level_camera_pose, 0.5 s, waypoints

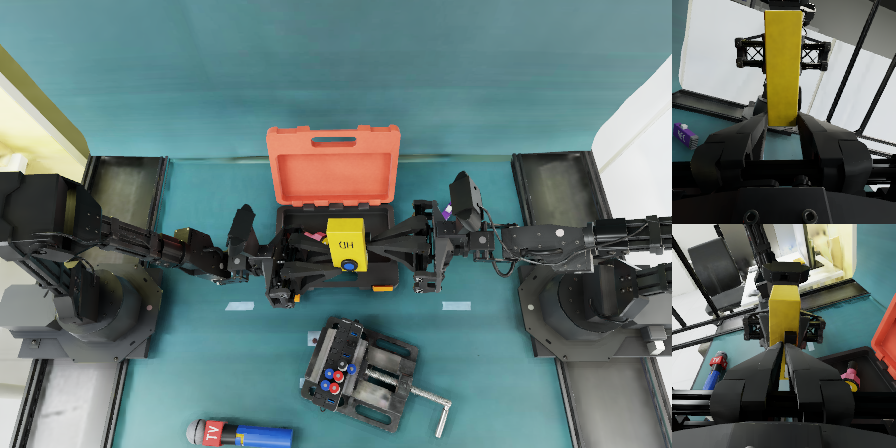R 50 612 250, -99 14 7, 11 25 96, 0. L -12 664 241, 98 -22 -3, -9 -30 -95, 29. Camera 873, -2 91 42, 100 2 0
R513653312401514507511525596000 L497666310598478497491470405029

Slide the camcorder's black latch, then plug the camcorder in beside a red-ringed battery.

R513654313401513508511525596000 L497667310598478497491470405000
